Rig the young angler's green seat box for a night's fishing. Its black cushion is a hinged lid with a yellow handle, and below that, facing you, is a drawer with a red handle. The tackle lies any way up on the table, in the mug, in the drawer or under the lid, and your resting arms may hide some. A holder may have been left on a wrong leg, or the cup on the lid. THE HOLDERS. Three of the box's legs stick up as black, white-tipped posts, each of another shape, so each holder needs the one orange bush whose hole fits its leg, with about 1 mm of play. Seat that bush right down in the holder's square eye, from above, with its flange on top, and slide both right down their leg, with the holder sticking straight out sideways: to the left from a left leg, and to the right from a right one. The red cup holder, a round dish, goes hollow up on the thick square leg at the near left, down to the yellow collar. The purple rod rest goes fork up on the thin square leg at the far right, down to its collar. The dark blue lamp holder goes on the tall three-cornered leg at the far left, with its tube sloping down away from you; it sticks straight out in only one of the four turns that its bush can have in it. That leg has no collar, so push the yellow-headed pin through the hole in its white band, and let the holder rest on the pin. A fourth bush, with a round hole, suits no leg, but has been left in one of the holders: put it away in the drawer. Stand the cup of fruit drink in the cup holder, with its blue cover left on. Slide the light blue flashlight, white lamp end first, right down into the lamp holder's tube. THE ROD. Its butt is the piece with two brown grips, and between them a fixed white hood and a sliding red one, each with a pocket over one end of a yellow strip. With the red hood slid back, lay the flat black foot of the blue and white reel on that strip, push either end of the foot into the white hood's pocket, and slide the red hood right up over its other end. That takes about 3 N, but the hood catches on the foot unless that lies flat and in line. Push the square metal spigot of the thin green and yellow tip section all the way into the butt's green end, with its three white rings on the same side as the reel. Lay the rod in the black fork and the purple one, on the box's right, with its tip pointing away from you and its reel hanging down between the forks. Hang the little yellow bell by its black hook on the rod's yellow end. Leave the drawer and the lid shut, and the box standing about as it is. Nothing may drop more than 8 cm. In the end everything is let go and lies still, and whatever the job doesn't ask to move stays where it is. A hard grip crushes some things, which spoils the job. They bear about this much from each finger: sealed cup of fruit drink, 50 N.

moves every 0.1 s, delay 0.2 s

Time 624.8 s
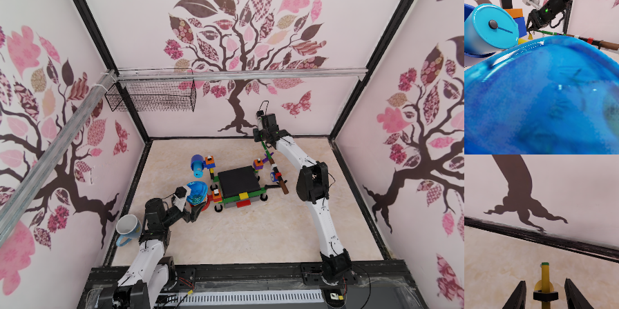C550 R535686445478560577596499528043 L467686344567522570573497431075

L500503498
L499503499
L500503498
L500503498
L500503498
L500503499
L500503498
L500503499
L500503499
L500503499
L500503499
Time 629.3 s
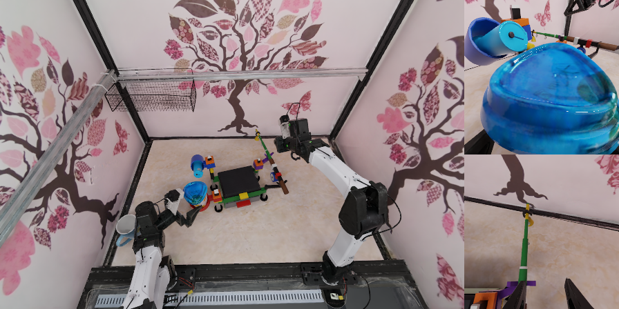C550 R556664407480562576596499527043 L462683340566521572574499433094

R522482460 L497501491498501500500
R523484459 L497501491
R523485458 L497502491
R522483457 L496503492496499501500
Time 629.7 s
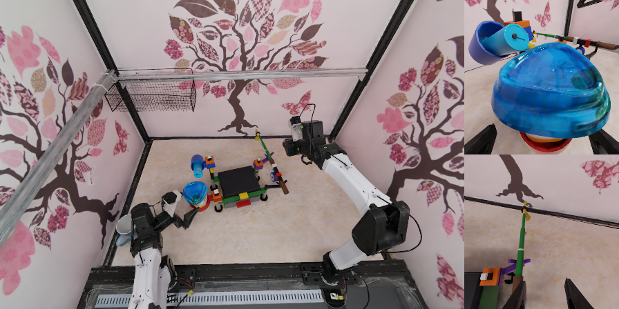C550 R563656396479560577596499526043 L460682338566521572574500433094

R521481458 L497504493495497502500
R520482457499498499500 L497504494495496503500
R514490467 L496506497495496502500
R514492466498497499500 L495507497493495502500
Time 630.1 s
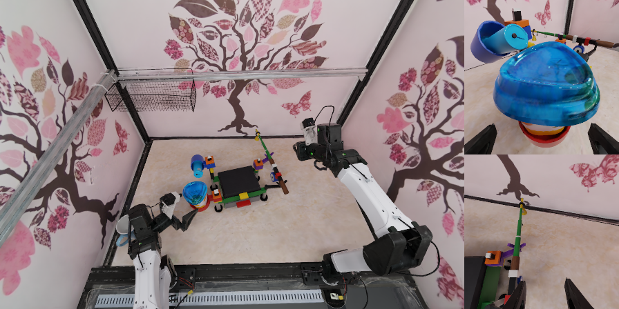C550 R571649385480559578597499526043 L459681336565523573574501433094

R516494464497497500500 L495506496493495502500
R520492459497498500500 L494504495494494503500
R513493467497498500500 L495505496495495502500
R510493472498497500500 L494507495493494503500
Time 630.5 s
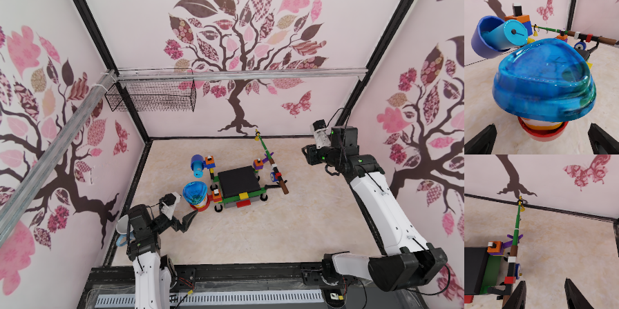C550 R577644376480559578597499525043 L458681335563527573576500435094

R510494477498497500500 L494507494491494504500
R509493481499497500500 L494504495493494504500
R503490485500497500500 L495505492492494504500
R498490489501496500500 L497507489490494505500
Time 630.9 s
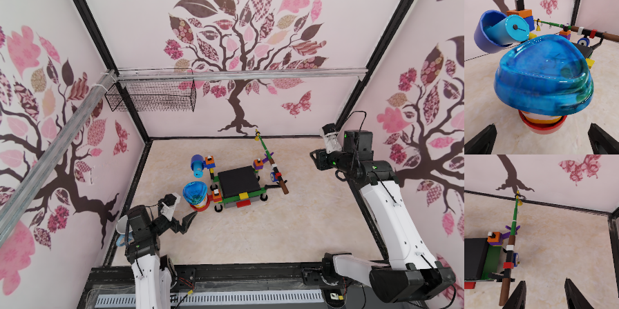C550 R582643370481561577597499525043 L458681333559532574578500438094

R497491492501497501500 L496507486488493506500
R498493493 L495507485487492507500
R498493494 L496510487488493505500
R499493495 L495512488487493504500
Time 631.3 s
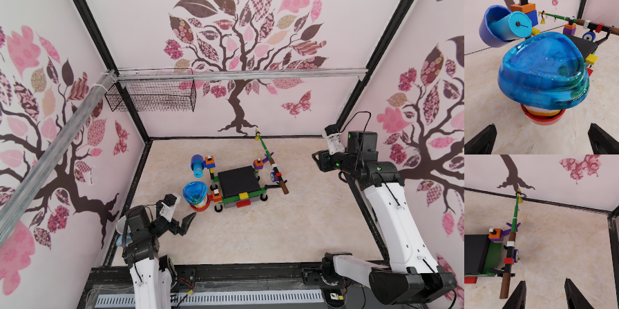C550 R582642368479561576596499526043 L457680330553539575582500442094

R499494496 L494512489487492503500
R500496498 L493509489487491504500
L494508490488491503500
L493509490489491504500
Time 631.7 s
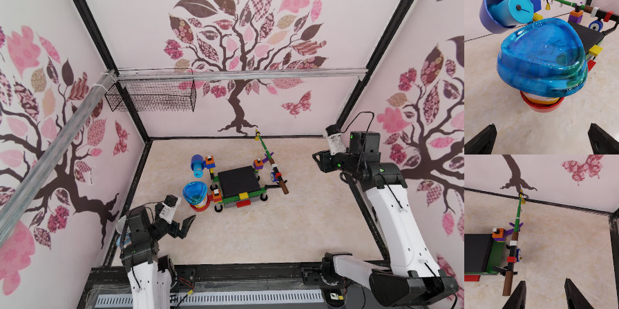C550 R582640366478560577596500528043 L456681327547548574584499446094

L491510490489491504500
L492509493491493503500
L494507496494494502500
L496506497495496500500
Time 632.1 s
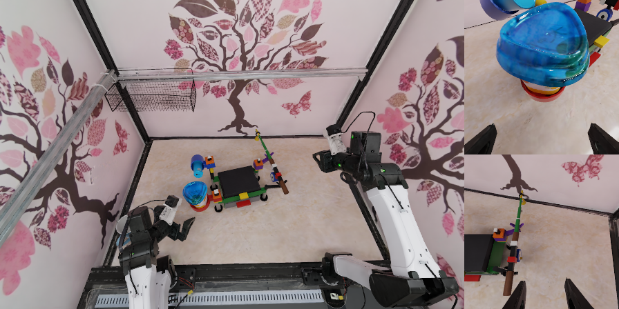C550 R582640366478560577596500528043 L455681325541556572587499451094

L498505498496497500500
L497504499497497499500
L498503500498497500500
L498502500
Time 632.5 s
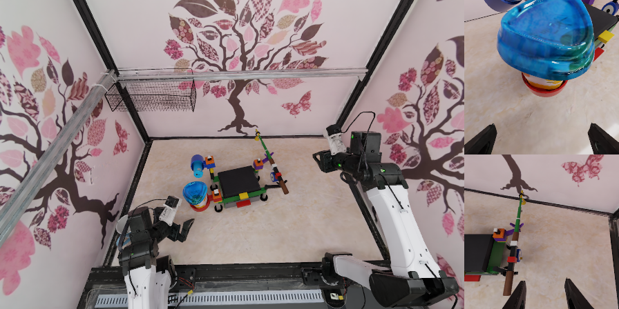C550 R582640366478560577596500528043 L454682324539559571588499453094

hold
hold
hold
hold
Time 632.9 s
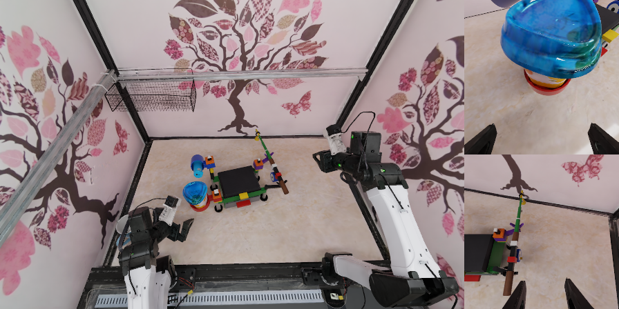C550 R582640366478560577596500528043 L454683324537560571589498455094

hold
hold
hold
hold
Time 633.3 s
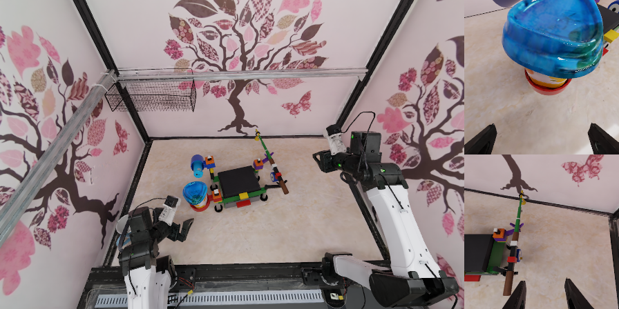C550 R582640366478560577596500528043 L454683324537560571589498455094

hold
hold
hold
hold
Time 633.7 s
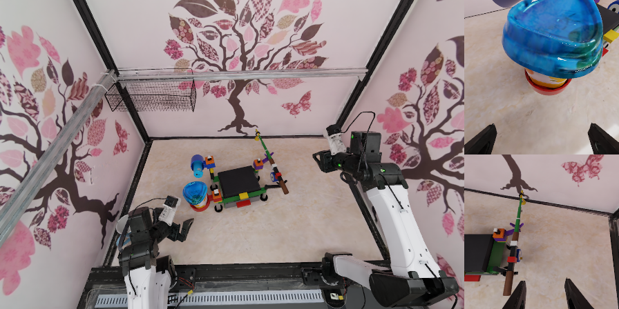C550 R582640366478560577596500528043 L454683324537560571589498455094

hold
hold
hold
hold
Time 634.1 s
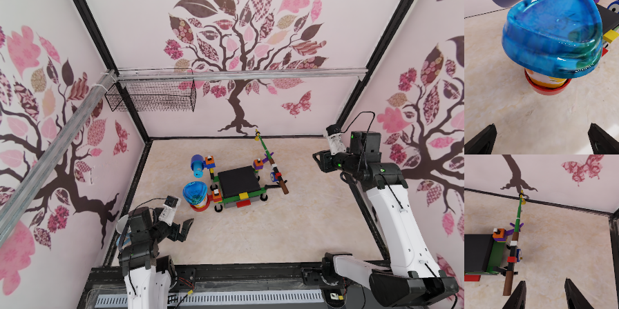C550 R582640366478560577596500528043 L454683324537560571589498455094

done
